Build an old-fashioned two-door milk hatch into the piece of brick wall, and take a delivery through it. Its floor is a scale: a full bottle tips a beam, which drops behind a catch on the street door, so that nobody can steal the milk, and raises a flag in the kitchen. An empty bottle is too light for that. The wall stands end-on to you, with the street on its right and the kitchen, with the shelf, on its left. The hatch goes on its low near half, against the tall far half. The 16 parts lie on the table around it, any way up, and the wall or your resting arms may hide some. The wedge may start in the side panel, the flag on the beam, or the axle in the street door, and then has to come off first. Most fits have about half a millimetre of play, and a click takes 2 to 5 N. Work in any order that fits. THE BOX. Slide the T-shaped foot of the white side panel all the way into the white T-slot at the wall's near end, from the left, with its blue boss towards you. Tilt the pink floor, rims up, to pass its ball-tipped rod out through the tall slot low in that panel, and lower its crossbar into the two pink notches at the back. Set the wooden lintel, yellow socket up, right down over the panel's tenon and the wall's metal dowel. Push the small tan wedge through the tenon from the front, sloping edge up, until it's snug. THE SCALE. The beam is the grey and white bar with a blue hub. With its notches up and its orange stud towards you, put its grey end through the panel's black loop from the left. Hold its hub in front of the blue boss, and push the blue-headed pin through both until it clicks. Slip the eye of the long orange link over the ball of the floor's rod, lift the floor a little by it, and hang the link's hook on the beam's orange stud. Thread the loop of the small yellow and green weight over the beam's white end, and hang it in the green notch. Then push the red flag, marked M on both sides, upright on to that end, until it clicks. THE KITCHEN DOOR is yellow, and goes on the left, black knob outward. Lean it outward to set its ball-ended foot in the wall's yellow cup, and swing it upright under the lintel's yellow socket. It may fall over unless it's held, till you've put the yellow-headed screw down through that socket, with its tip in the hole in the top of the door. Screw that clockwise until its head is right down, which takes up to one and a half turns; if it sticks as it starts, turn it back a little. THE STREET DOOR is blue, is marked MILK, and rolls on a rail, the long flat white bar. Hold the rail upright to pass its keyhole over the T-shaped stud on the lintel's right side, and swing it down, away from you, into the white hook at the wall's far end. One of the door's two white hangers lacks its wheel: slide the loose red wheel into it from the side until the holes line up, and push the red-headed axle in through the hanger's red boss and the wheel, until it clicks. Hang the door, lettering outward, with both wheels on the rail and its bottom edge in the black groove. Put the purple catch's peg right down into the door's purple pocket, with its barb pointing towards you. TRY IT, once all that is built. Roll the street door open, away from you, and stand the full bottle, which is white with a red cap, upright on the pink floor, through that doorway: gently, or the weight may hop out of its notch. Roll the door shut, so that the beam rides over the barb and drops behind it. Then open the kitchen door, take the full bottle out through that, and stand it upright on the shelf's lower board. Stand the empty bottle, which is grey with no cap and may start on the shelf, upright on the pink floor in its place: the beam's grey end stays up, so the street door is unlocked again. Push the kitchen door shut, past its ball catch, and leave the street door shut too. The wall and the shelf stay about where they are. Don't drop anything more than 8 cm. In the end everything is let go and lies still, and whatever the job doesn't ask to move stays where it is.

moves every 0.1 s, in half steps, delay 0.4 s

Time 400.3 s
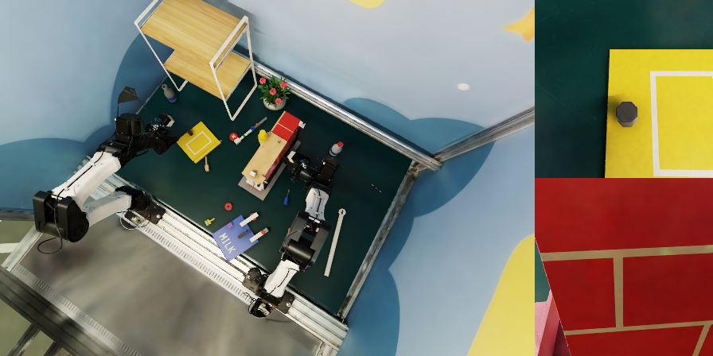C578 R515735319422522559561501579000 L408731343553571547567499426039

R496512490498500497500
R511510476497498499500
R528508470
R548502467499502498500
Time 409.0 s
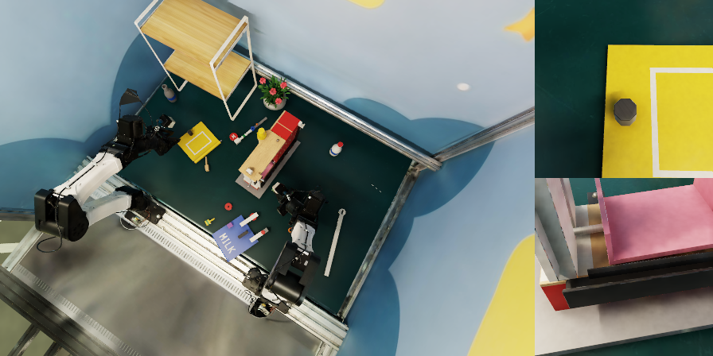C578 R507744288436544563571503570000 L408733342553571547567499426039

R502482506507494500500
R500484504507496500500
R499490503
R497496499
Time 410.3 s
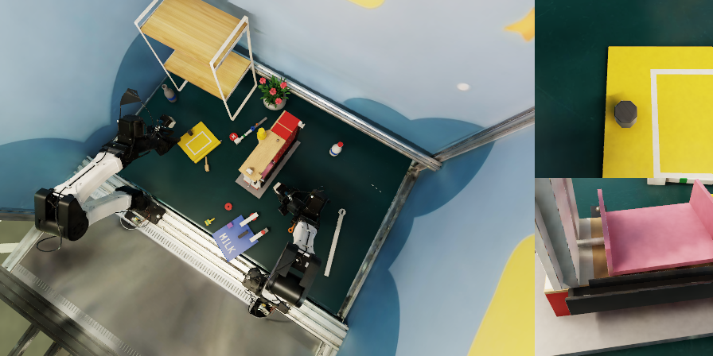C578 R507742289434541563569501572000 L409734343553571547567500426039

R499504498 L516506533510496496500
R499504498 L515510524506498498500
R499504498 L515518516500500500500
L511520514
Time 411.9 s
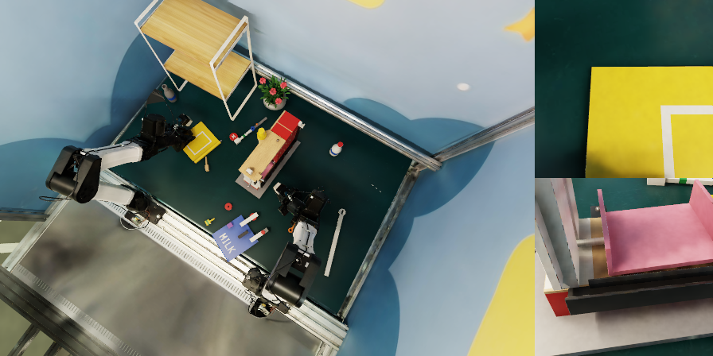C578 R507742289434541563570500572000 L418749351553571546566499425039

L500502504
hold
hold
hold
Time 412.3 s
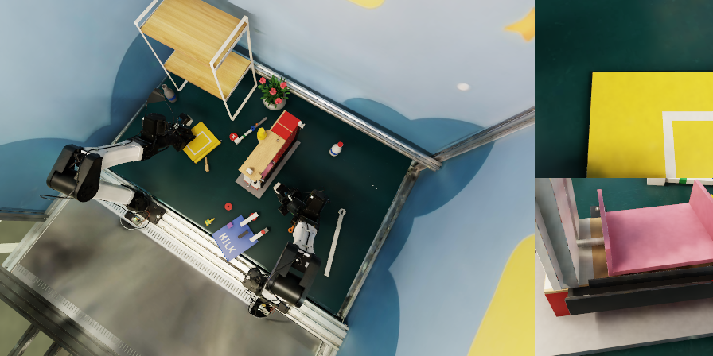C578 R507742289434541563570500572000 L419749352553571546566499425039

hold
L496502500498498501480
L492502503498498501480
L494502502498498501469
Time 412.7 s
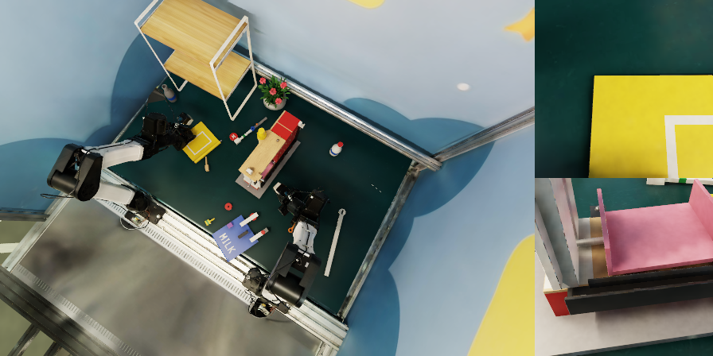C578 R507742289434541563570500572000 L419749352553571546566499425039

L496502500498498501479
L496502498498500501484
L494502499498498501484
L494502499498498501484
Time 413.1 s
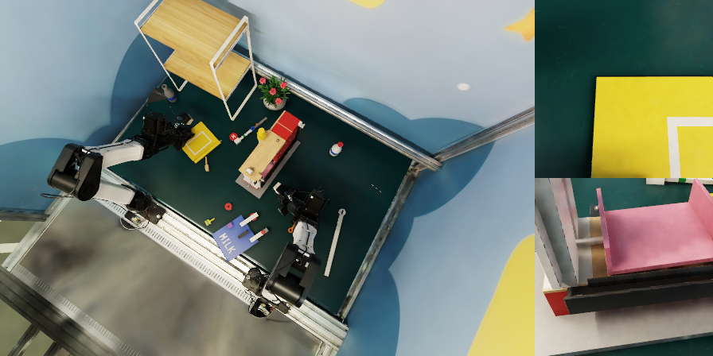C578 R507742289434541563570500572000 L419749353552571547567500426021

L494502499
L496502498
L496502498
L496502498
L498502497
L498502497
L498502497
L498502497
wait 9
R515496479488512500500 L491484494494492502490
R528490458478526500500 L484466489489482505490
R540478437471538499500 L481456493492468503490
R548464429470544498500 L484448505499456498490
R536470449477534498500 L498452515507464496490
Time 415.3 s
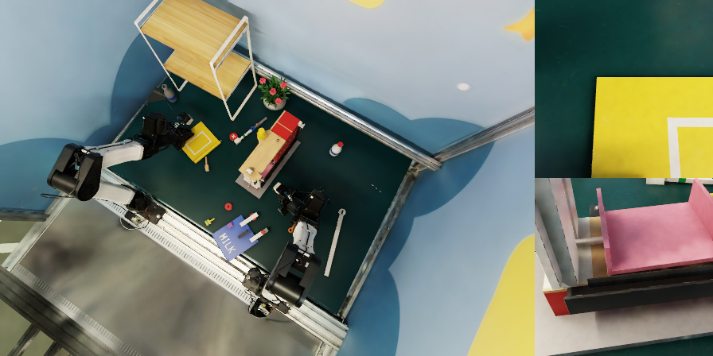C578 R507742289435541563570500572000 L419749353552571547567500426017

R534478445476534499500 L501452521512460492490
R533482436471536499500 L500450522515456490490
R531484440474532500500 L504448521517462489490
R534474438477534498500 L503448519517458489490
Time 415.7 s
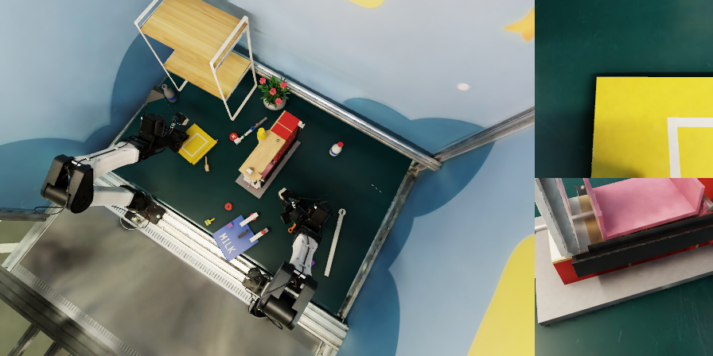C578 R513738280447549569581507558000 L414746348541578548577498437017

R535476433474536500500 L498452515517454489490
R529480437476532499500 L500456514515460490490
R531476433476534499500 L500452514517456489490
R534474431474536500500 L497452514517452489490
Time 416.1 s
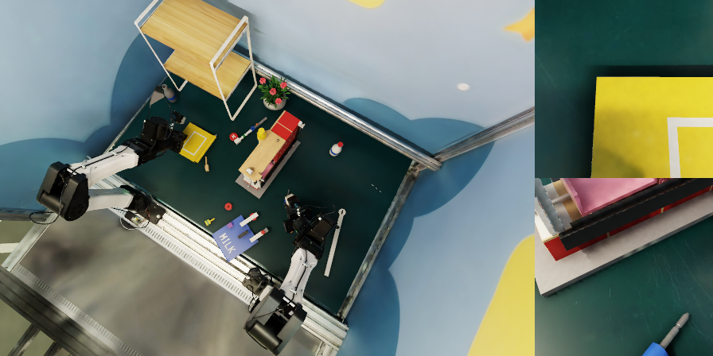C578 R518734273460557572590510543000 L412743347530578555587500452017

R532476442478532500500 L504452517519458488490
R535466443479532497500 L503448519520454487490
R538458440480534494500 L504446521522448486490
R535462451484528494500 L509448522522458486490
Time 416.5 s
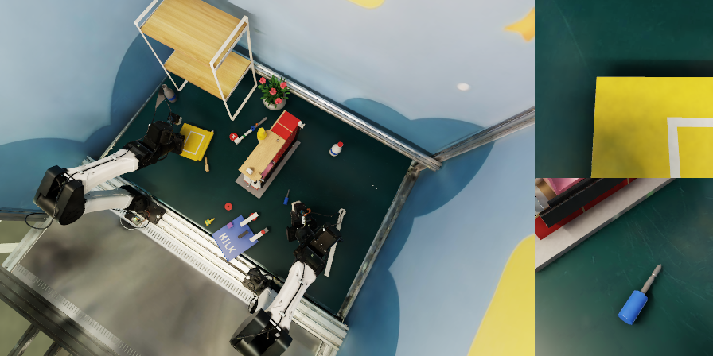C578 R523730264473565571596512526000 L410742345517578559595503469017

R536458449483530492500 L507456519520454487490
R536460441480534494500 L501468513519448488490
R533464451484528494500 L505474511517456489490
R537454450487530491500 L504478510517454489490
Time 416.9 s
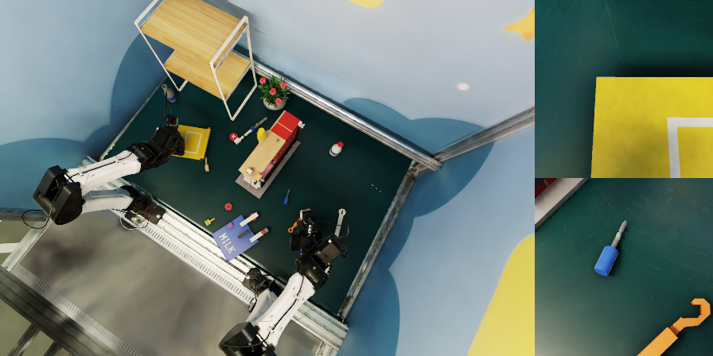C578 R529726255486572568599512508000 L409740343504577563599504488017

R541452448487532491500 L500480507517448489490
R536456456490528492500 L505480511517458489490
R538450459491526489500 L503486508517454489490
R535452461491524489500 L499490506515454490490
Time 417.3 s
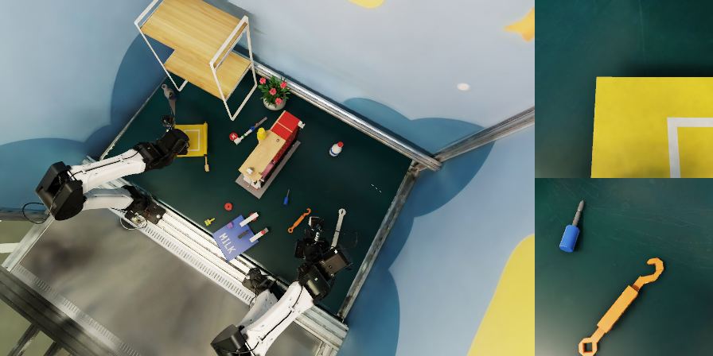C578 R535721248498577563599509492000 L408738341492575565600505508017

R531456466494520490500 L504490507514462491490
R518466479497512492500 L505494504514458491490
R507478489498506494500 L503498501516452492490
R503482493 L509508504515452493490
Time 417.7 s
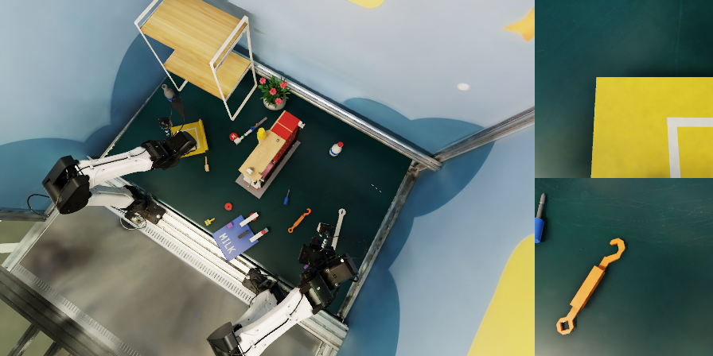C578 R541716242509581558597505477000 L406739340479574563596504528017

R505480497501502494500 L513514506514456496490
R503480498501502494500 L510510508514466496490
R504478500501502494500 L511508510514480496490
R504480500501502494500 L509506511512490497490
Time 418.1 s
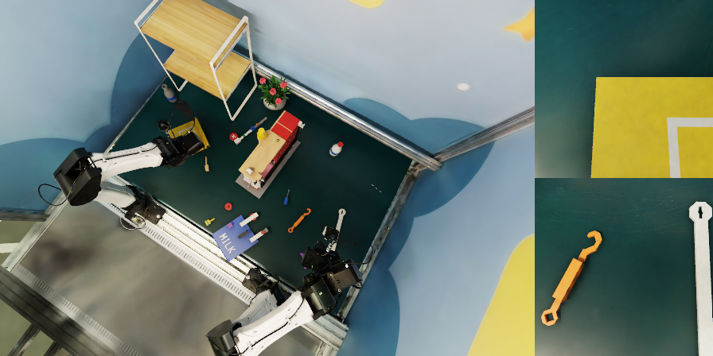C578 R543714239514582556596503471000 L406740338467574559588503547017

R504486500 L512506511512496500490
R502496499 L512512511510500501490
L513514513508502502490
L514512515510502501490
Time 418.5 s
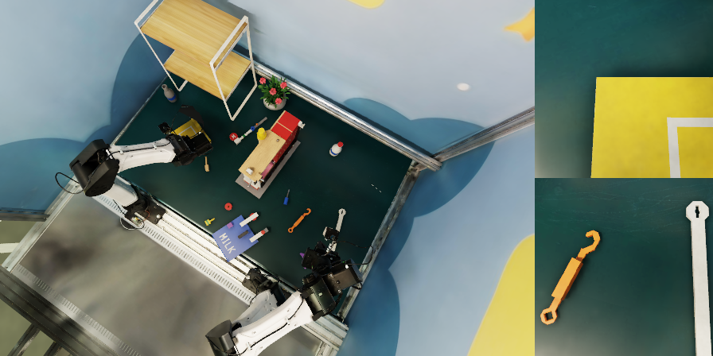C578 R543713238515582555596502471000 L407744338459574554580501560017

L513510513510502501490
L510506512510502501490
L509502511510502501490
L508502509510502501490
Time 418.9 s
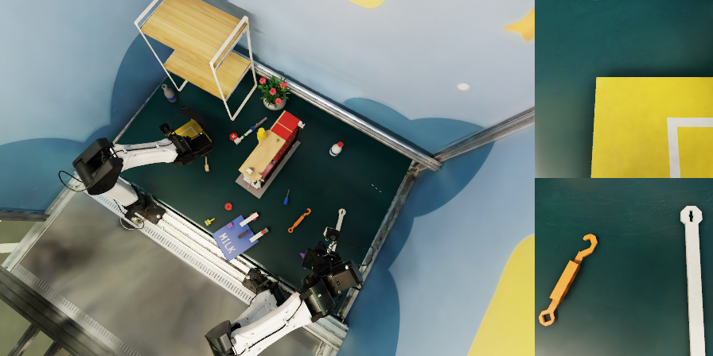C578 R544712238517582555596501470000 L407746338458573553579501562017

L508502509508502502490
L508500509508502502490
L508500509507502500490
L504498507
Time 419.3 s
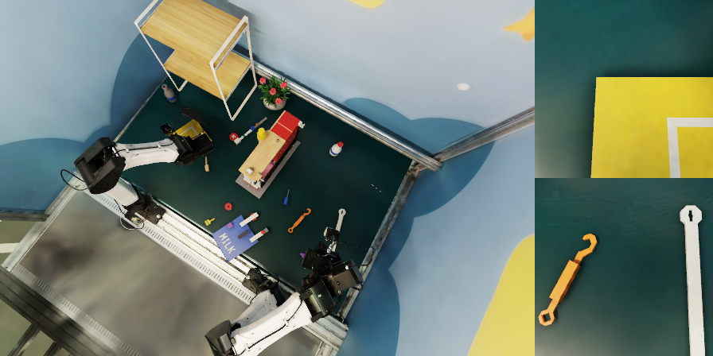C578 R544712238517582555595501470000 L407747338458573553579501562017

L503498505
hold
hold
hold
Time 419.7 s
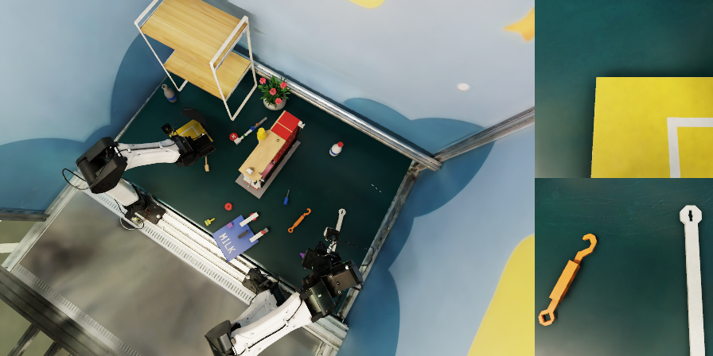C578 R544712238517582555595501470000 L408747339458572555579500561017

hold
L499506498
L499510498
L499514498
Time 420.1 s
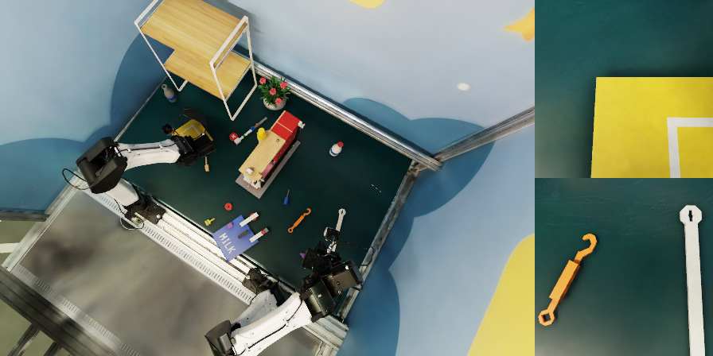C578 R544712238517582555595501470000 L408747339458571557579498561017

L502516499
L502512499
L503506501
L503506501
L503506501
L503506501
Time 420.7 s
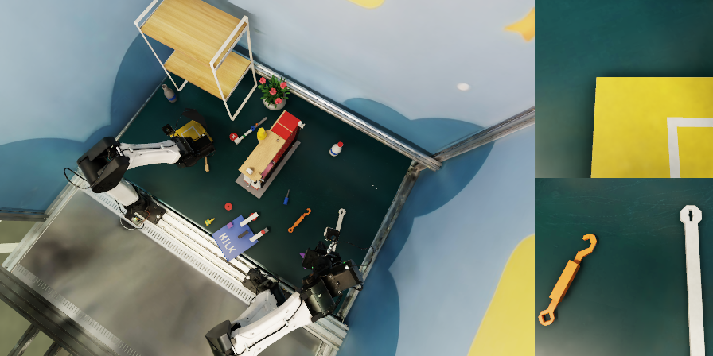C578 R544712238517582555595501470000 L408748339458571557579499561017

L503506501
L503504501
L500500500
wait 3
L500500500500500500514
hold
L500500500500500500519
L496500498498500501507
L496500498
L496500498
L496498498
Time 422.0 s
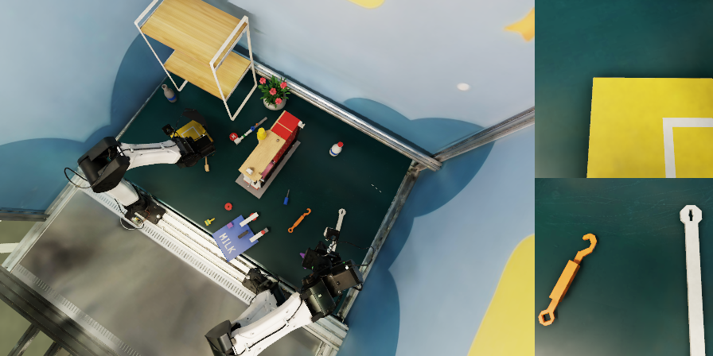C578 R544712238517582555595501470000 L408748339458571557579498561029

L496498498
L496498498
hold
hold
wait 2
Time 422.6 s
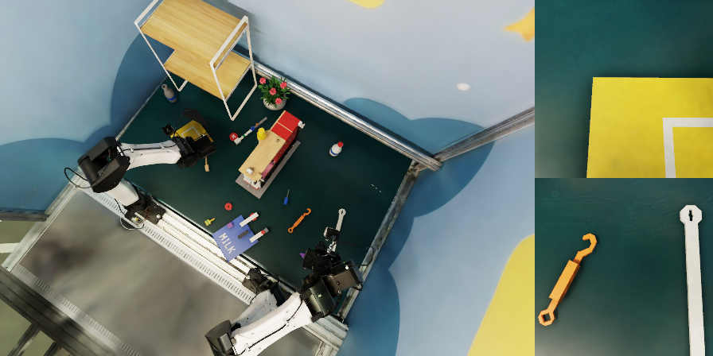C578 R544712238517582555595501470000 L408748339458571557579498561035

hold
hold
L504482483498500504500
L505466463495498508500
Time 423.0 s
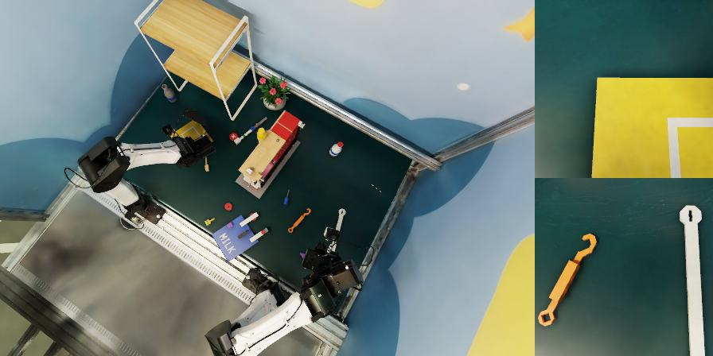C578 R544712238517582555595501470000 L408748339458571557579499561035

L519454462491514513500
L532448468488526515500
L524460482484536520500
L519468493482542521500
L512478497479546523500
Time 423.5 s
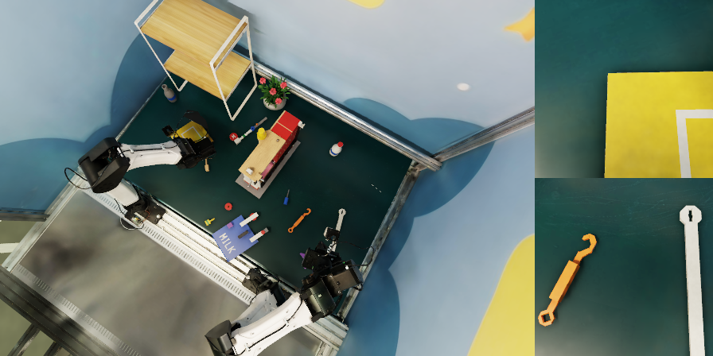C578 R544712238517582555595501470000 L408747336456570556580503559035

L511482498478548526500
L510488496477550527500
L508492495477550527500
L508492495477550527500
